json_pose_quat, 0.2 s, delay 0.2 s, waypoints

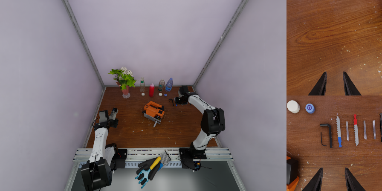R 426 -269 119, 41 -2 -91, -7 -100 -1, 40. L 239 317 112, 55 -15 -82, -26 -97 0, 29. Camera -116 87 895, 63 -1 -78, -1 -100 1
{"right": {"position": [0.426, -0.269, 0.119], "rotation": [0.003, 0.977, -0.035, 0.210], "gripper": 0.040}, "left": {"position": [0.239, 0.317, 0.112], "rotation": [0.039, 0.945, -0.125, 0.299], "gripper": 0.029}}

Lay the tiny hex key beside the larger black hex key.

{"right": {"position": [0.417, -0.273, 0.133], "rotation": [0.010, 0.976, -0.042, 0.215]}, "left": {"rotation": [0.038, 0.946, -0.123, 0.297], "gripper": 0.030}}
